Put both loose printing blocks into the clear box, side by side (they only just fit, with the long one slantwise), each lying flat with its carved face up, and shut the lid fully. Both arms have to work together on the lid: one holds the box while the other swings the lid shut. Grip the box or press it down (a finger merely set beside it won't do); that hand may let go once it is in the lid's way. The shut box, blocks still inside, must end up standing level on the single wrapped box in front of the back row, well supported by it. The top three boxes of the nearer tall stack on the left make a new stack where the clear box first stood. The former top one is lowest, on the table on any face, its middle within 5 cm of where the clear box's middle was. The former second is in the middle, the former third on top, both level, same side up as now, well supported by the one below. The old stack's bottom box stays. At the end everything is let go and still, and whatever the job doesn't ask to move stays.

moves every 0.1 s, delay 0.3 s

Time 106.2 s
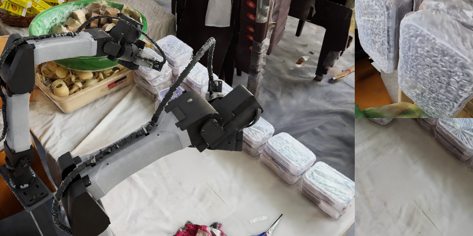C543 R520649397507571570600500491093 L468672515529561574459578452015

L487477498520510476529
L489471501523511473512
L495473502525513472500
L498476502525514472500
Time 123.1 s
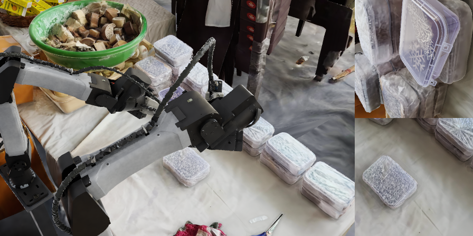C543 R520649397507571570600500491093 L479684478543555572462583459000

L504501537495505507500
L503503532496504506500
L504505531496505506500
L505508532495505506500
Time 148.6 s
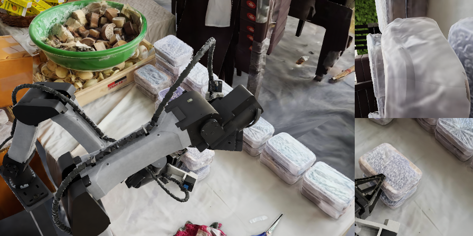C543 R520649397506571570600500491093 L505704428567530568478595480040

L494511501
L494511501
L495510501
L498506500
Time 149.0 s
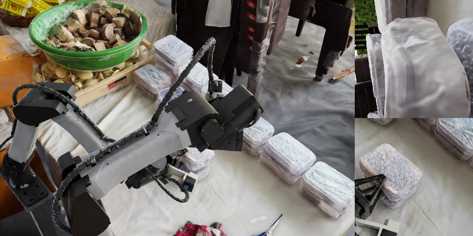C543 R520649397506571570600500491093 L505704428567530568478595480040

hold
hold
hold
hold
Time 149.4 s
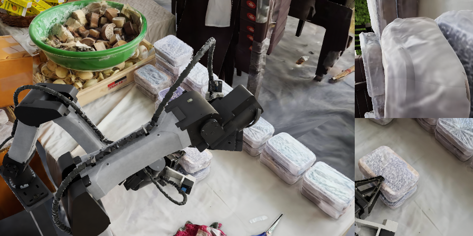C543 R520649397506571570600500491093 L504706428567531568476595480040

L500499500500500500527
L500500500500500500527
L500500500500500500517
hold
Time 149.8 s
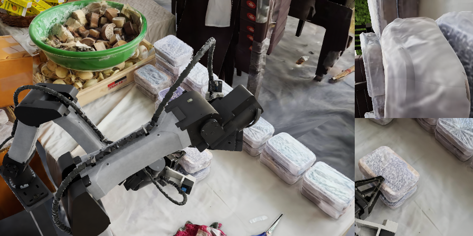C543 R520649397506571570600500491093 L504706428567531568477595480044

hold
hold
hold
hold
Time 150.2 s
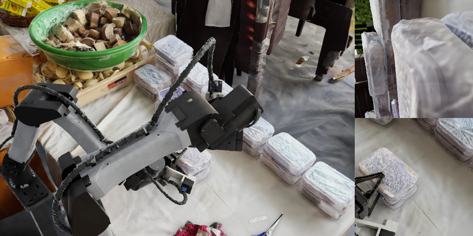C543 R520649397506571570600500491093 L504706428567530568478595480066

L495501496
L491501492
L487501489
L485499488
L484487488
L481479487
L482469488
L482467490
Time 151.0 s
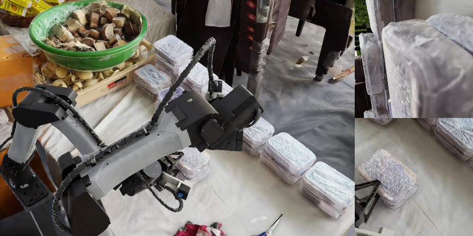C543 R520649397506571570600500491093 L501708424567530568476595480066

L486478496
L490490501501498503500
L493498504501499503500
L495498503
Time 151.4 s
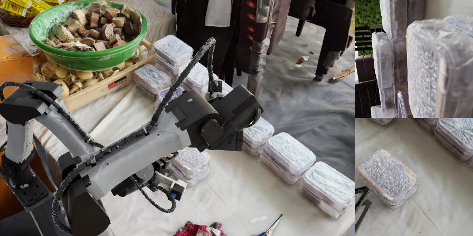C543 R520649397506571570600500491093 L497699419569529567479596480066

L496496503
L497496503
L497496502
L498496502
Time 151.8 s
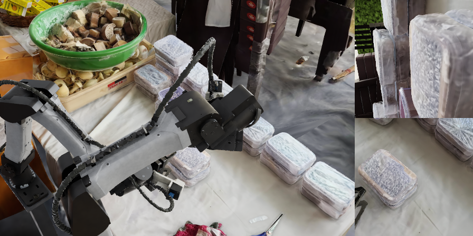C543 R520649397506571570600500491093 L496699419567530568478595480066

L498498501
hold
hold
hold
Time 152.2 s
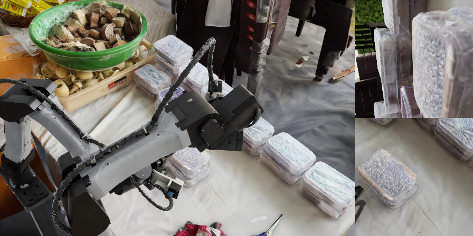C543 R520649397506571570600500491093 L495698419567530568477595480066

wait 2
L498496510500500500494
L496492520500500500494
L494488531499499500488
L495485539498500500488
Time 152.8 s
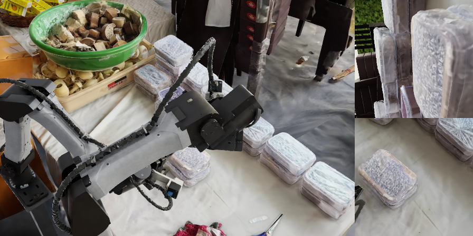C543 R520649397506571570600500491093 L494698419567530568477595480064

L496486538497501500488
L496491537496501502488
L497495536495502503488
L496499537495502504488
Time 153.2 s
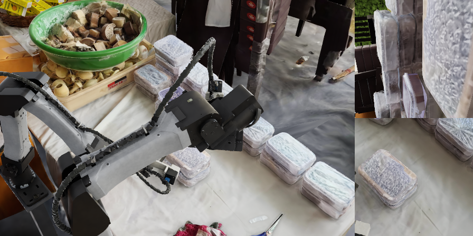C543 R520649397506571570600500491093 L490694432564532570478595478047

L497503526496503505488
L497504526496503505488
L497504528495503506488
L494503536494502506488
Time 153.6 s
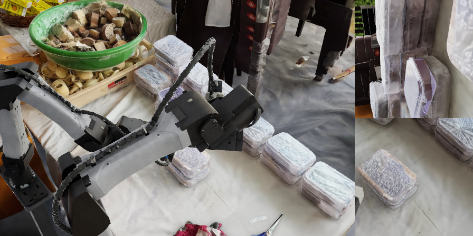C543 R520649397506571570600500491093 L488691446561535571479594472028

L495502529495502505489
L497501526495502504492
L499500527494503504494
L499498534494502504495
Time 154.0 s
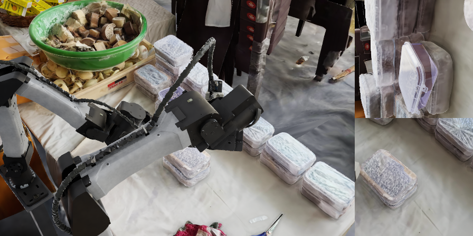C543 R520649397506571570600500491093 L484692458556541572476591466010

L501493529495502502500
L502491528495503501500
L502492528495504502500
L501493535494503502504
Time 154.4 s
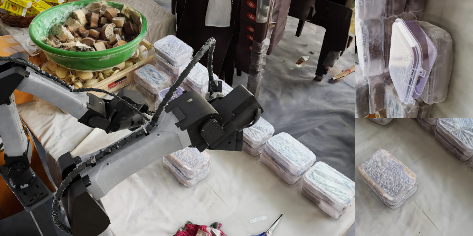C543 R520649397506571570600500491093 L480694469552548571474588460000

L502493529496502502500
L502496528495503503500
L502501529494503504500
L501503536493503505500
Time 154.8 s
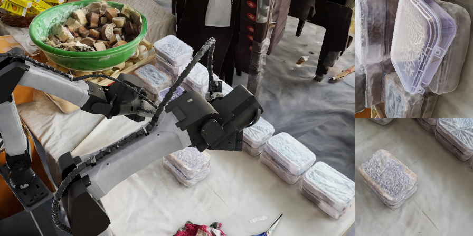C543 R520649397506571570600500491093 L477691480549552570475585455000

L501506531494502505500
L503510529494503505500
L504511530493504505500
L505510536493504505500
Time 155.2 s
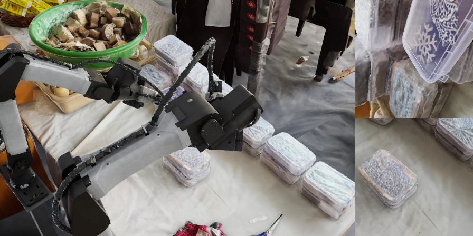C543 R520649397506571570600500491093 L475689492546555569475583450000

L505509543493502505500
L507511542493503505500
L509513534493504504500
L510516533493504505500
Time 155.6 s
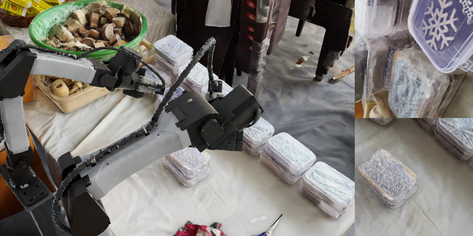C543 R520649397506571570600500491093 L474689501543560567474580446000

L511517535493504505500
L512515529494504504500
L511516527495503503500
L510517523495503504500
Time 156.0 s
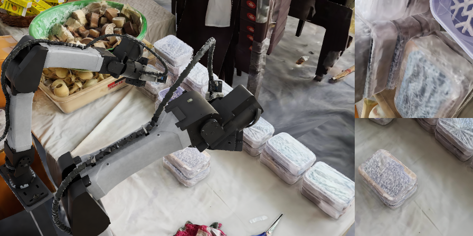C543 R520649397506571570600500491093 L474690514541564565474577441000

L512515523495504503500
L509515521495504503500
L506515513496504503500
L506515510496504503500
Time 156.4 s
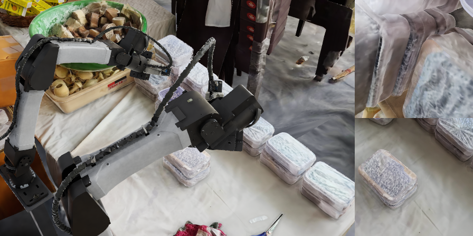C543 R520649397506571570600500491093 L477691523539566564473574439000

L507515509496504502500
L508514511496503502500
L507515512497503502500
L506515511497503502500
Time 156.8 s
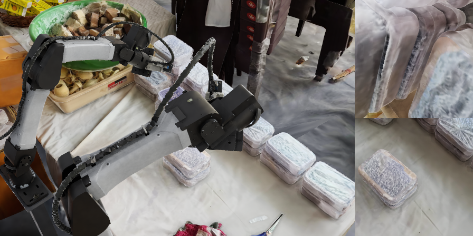C543 R520649397506571570600500491093 L478692528538568562472573437000

L506515511497503502500
L506515510497503502500
L506513508497503501500
L505513504497504501500
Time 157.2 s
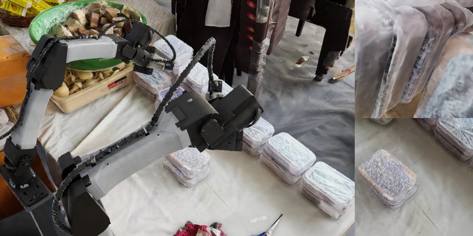C543 R520649397506571570600500491093 L478692531537569562472572436000

L505514503497504501500
L505513503498504501500
L505513503498504501500
L504511502498503501500
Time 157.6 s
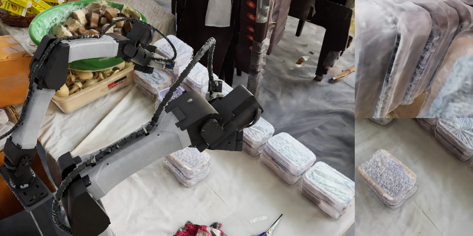C543 R520649397506571570600500491093 L478693532536570562472571436000

L503507501
L502501501
L501498500
L501498500
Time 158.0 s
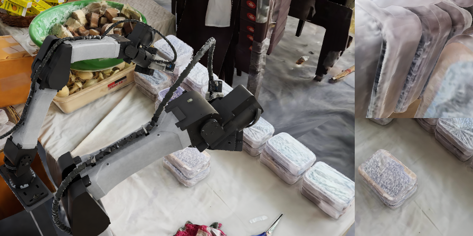C543 R520649397506571570600500491093 L479696533537572559470569435000

hold
hold
L505502507
L509505511
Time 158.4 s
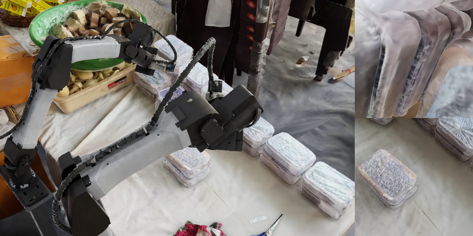C543 R520649397506571570600500491093 L480696533538571559469570435000

L510506513
L507511510
L506510507
L504507505
L503507503
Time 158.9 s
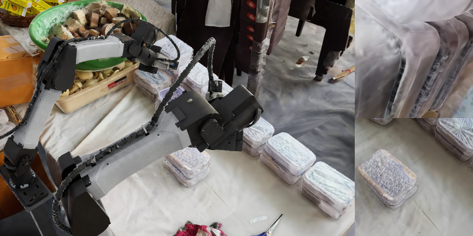C543 R520649397506571570600500491093 L483696537539570560470571436000

L502509502
L502509502
L502510502
L502510502
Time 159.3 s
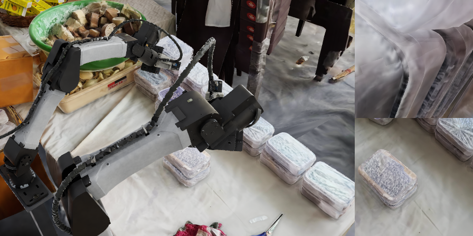C543 R520649397506571570600500491093 L485698539538571559470570436000

L501507501
L501505501
L501503501
L501502501
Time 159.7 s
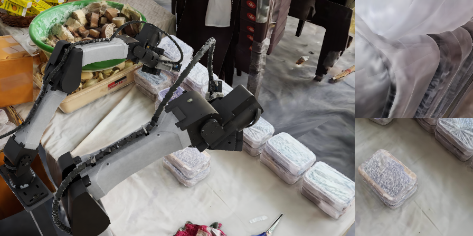C543 R520649397506571570600500491093 L485700539538572559469569435000

L501502501
L501502501
L501502501
L501503501
L500503501
L500503500
hold
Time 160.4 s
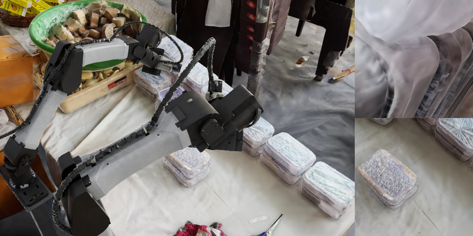C543 R520649397506571570600500491093 L485701539538571559470570435000

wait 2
L499505499
L498509498
L496511496
L494508494
L492500493
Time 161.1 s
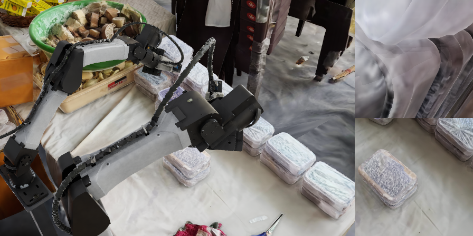C543 R520649397506571570600500491093 L485702539538571559470570435000

L488499489
L485498486
L484498485498500502500
L483498484497500503500
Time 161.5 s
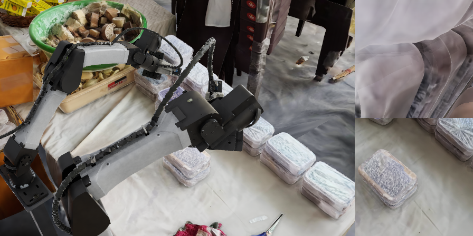C543 R520649397506571570600500491093 L485704539540569561471572437000

L483498484497500503500
L487498488497500503500
L489498490497500502500
L492497494497500502500
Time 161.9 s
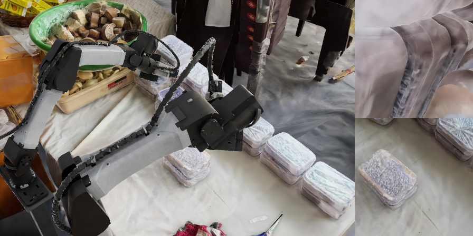C543 R520649397506571570600500491093 L483704537540569561471572437000

L494496495497500502500
L495493496497500503500
L497490498497500503500
L498484499498500502500
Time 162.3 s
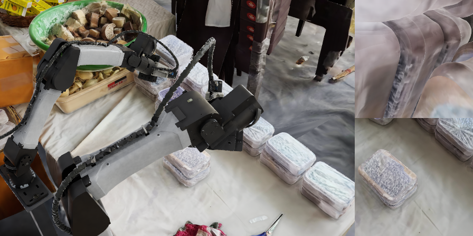C543 R520649397506571570600500491093 L482705536540569561471572437000

L499479500
L498476499
L497473498
L495473492501500502500
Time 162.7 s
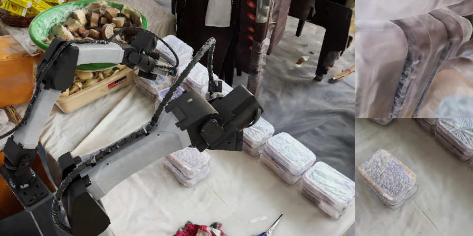C543 R520649397506571570600500491093 L482702536539570560470571436000

L493476486502500502500
L488478475505500504500
L484471468509500504500
L486464464514500503500
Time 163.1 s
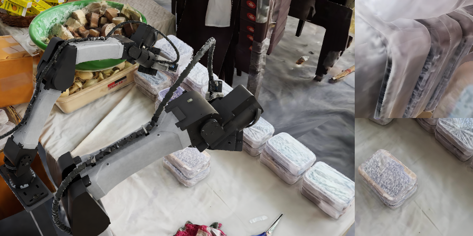C543 R520649397506571570600500491093 L481698535538571559469570435000

L490460468517500501500
L493463479516500499500
L492469486514499499500
L492473489512499500500
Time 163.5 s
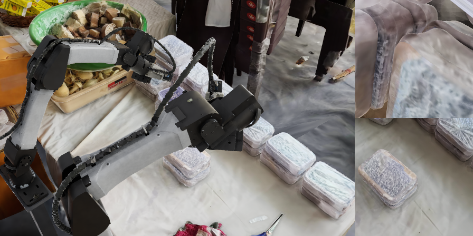C543 R520649397506571570600500491093 L476699523533572561463570439000

L492476488511499500500
L494474488511500499500
L497473490510500498500
L497473492509500498500
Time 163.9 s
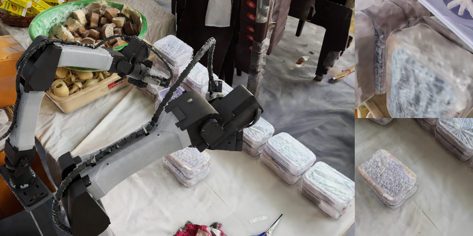C543 R520649397506571570600500491093 L473698519531568567461573444000

L497474493508499498500
L496476492508499498500
L495477490508500499500
L496477492507500498500
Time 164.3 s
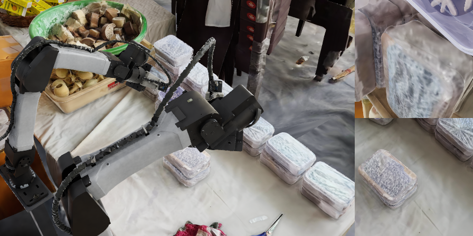C543 R520649397506571570600500491093 L472697516530565570460575448000

L498476495506500498500
L499475498506500497500
L499477498505500497500
L499477497504500497500
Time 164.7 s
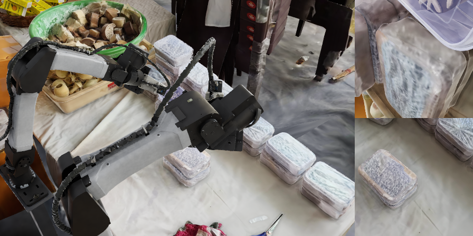C543 R520649397506571570600500491093 L471697514530563572459576450000

L499478497504500498500
L500480497504500498500
L500489498
L500498499
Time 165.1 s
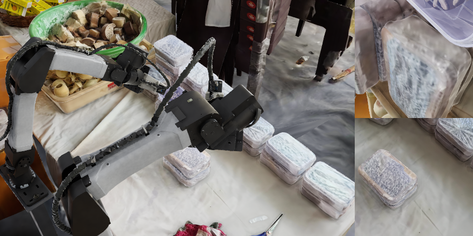C543 R520649397506571570600500491093 L471694514531561573460578452000

L499504500
L499504500
L500504500
L500503500
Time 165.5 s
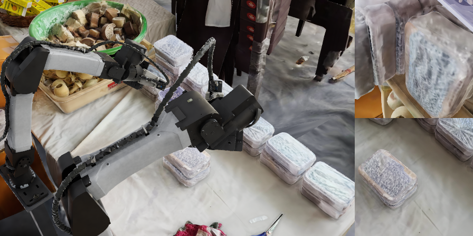C543 R520649397506571570600500491093 L471690514531558575461580454000

L500503500
L500503500
L500502500
hold
L500502500
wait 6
L502503507498501501500
L505504513497502502500
L509506522495504504500
L511506530493505505500
L511507535491507506500
L510509531491507506500
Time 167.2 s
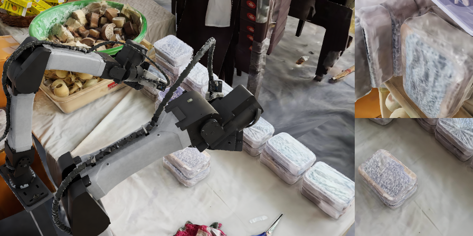C543 R520649397506571570600500491093 L472692516531560574459578453000

L507511520491507506500
L505513513491507506500
L505511510492507506500
L505509512493506505500
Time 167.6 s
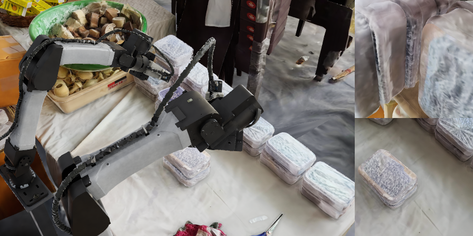C543 R520649397506571570600500491093 L476692528531565569454574451000

L503508511493505504500
L501508508494504503500
L500508506494503503500
L501508506495503503500
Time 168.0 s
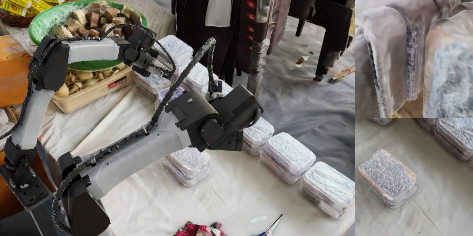C543 R520649397506571570600500491093 L478693531532569565450570450000

L502507508495503503500
L501507508495503502500
L500507507495503502500
L499506504496502502500
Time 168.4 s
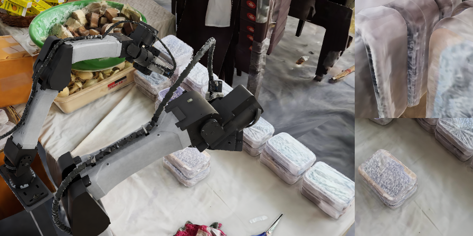C543 R520649397506571570600500491093 L479694534532572562447568449000

L499505502497502501500
L499505500497502501500
L499505500497502501500
L499505500497501501500
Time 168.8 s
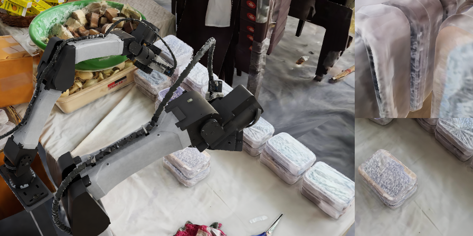C543 R520649397506571570600500491093 L479695536531573561446566448000

L499504501
L499503501
L499502501
hold
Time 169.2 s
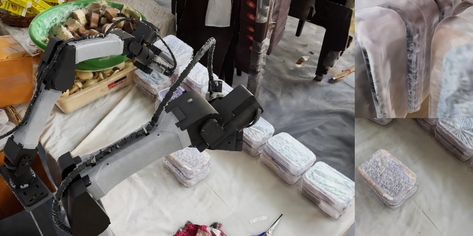C543 R520649397506571570600500491093 L479695535531574560445565448000

hold
hold
hold
L506501505
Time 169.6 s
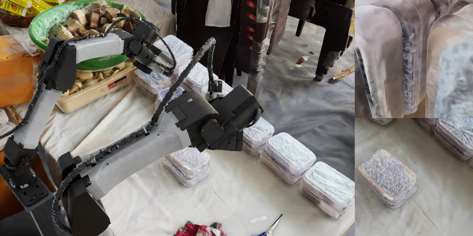C543 R520649397506571570600500491093 L479696536531575558444564447000

L510503510
L509503509
L507508506
L505509503
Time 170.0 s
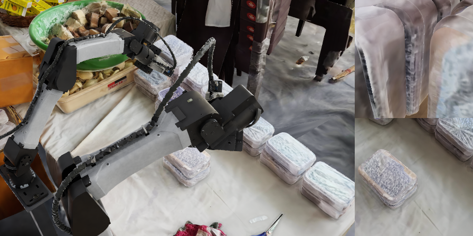C543 R520649397506571570600500491093 L480696537532574559445565448000

L505507504
L504507503
L504508502
L504506502
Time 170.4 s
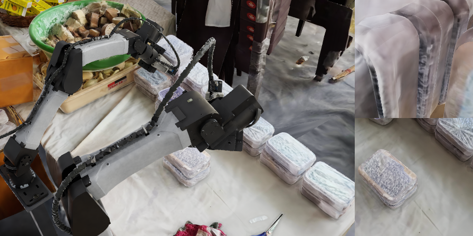C543 R520649397506571570600500491093 L483698540532575558445565447000

L503506502
L503506501
L502505500
L502503500
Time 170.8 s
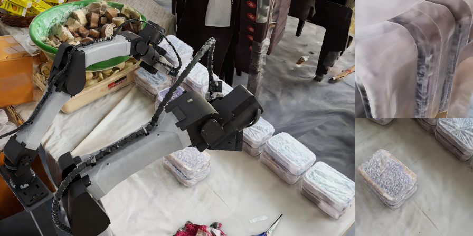C543 R520649397506571570600500491093 L484701541531575558444564447000

L502501500
L502501500
L502501500
L502501500
